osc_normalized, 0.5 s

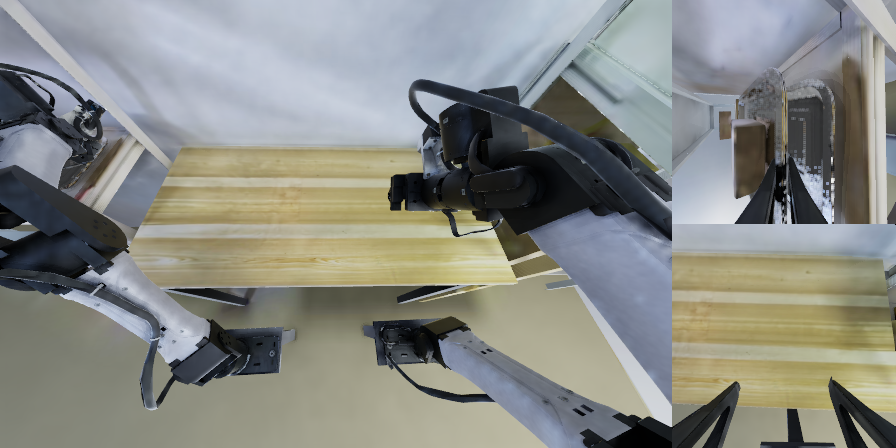R 293 -184 243, 56 0 -83, 0 -100 0, 91. L 490 662 222, 46 76 -47, -4 -51 -86, 10. Camera 56 3 567, 47 -5 -88, -5 -100 3

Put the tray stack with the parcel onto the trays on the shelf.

[0.000, 0.000, 0.000, 0.000, 0.000, 0.000, -1.00, 0.004, -0.017, -0.109, -0.066, -0.004, 0.004, 1.00]
